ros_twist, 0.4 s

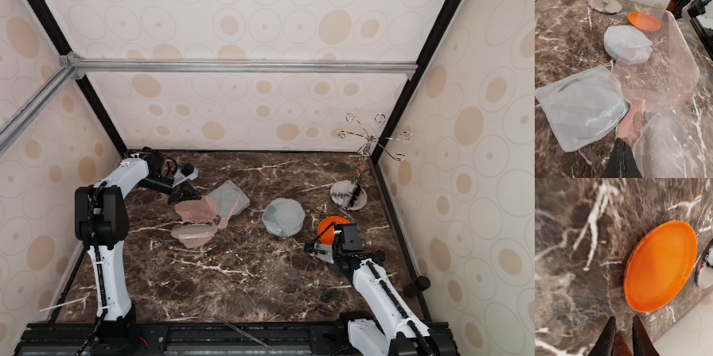R 237 -313 65, 48 -13 -87, 84 -23 50, 13. L 417 163 125, -5 -86 -51, -98 -6 19, 3. Camera -114 -64 893, 63 -2 -78, 0 -100 2

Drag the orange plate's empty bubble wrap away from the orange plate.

right_twist: {linear: {x: 0.000, y: 0.000, z: 0.000}, angular: {x: 0.00, y: 0.00, z: 0.00}}
right_gripper: {position: 0.013}
left_twist: {linear: {x: 0.011, y: 0.128, z: 0.003}, angular: {x: 0.00, y: -0.01, z: 0.49}}
left_gripper: {position: 0.000}
